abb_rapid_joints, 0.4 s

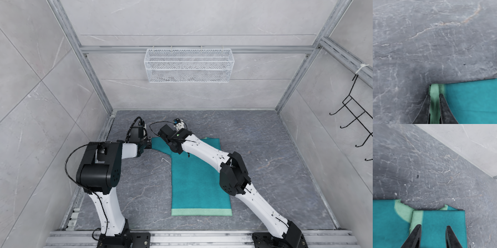R joints 50 155 146 -64 53 24, 465 36 84, 71 -39 -59, 3 -82 57, 30. L joints -3 115 58 11 -3 -2, 484 297 17, 70 2 -72, 3 -100 0, 11. Camera -47 64 799, 64 0 -77, 0 -100 0
T_ROB_R: MoveAbsJ [49.9,155.2,145.7,-63.8,52.6,24.1], vmax, fine, tool0;
T_ROB_R: g_MoveTo 29.7;
T_ROB_L: MoveAbsJ [-2.9,115.1,57.9,11.4,-2.8,-1.9], vmax, fine, tool0;
T_ROB_L: g_MoveTo 11.3;

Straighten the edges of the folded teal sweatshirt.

T_ROB_R: MoveAbsJ [47.9,124.8,96.7,-30.5,40.5,7.0], vmax, fine, tool0;
T_ROB_R: g_MoveTo 29.6;
T_ROB_L: g_MoveTo 0.0;
